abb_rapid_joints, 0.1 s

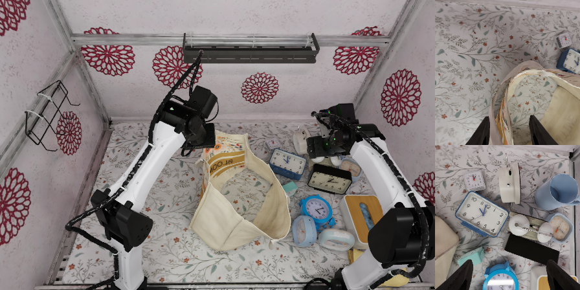R joints 2 95 90 -56 4 -3, 411 -301 217, 51 -6 -86, 4 -99 10, 82. L joints -30 111 126 -78 -7 -30, 389 103 282, 46 -12 -88, -1 -99 13, 45. Camera -128 62 891, 64 -1 -77, -1 -100 0
T_ROB_R: MoveAbsJ [1.9,95.0,90.2,-56.1,4.3,-2.7], vmax, fine, tool0;
T_ROB_R: g_MoveTo 81.6;
T_ROB_L: MoveAbsJ [-29.7,110.6,126.2,-78.2,-7.1,-29.9], vmax, fine, tool0;
T_ROB_L: g_MoveTo 45.2;

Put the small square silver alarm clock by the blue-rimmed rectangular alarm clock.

T_ROB_R: g_MoveTo 82.9;
T_ROB_L: MoveAbsJ [-29.5,108.6,115.5,-69.3,-6.9,-29.7], vmax, fine, tool0;
T_ROB_L: g_MoveTo 31.7;
